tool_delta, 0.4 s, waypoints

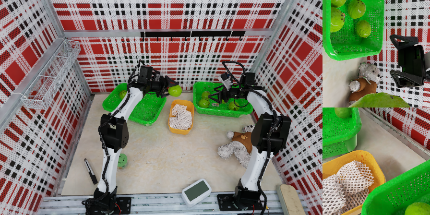R 301 660 679, -77 43 46, 57 16 80, 87. L 69 618 674, 90 34 28, 35 -94 0, 63. Camera 883, 0 76 65, 100 0 0

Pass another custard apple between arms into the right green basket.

R567407539540526476505 L483505525493488493460
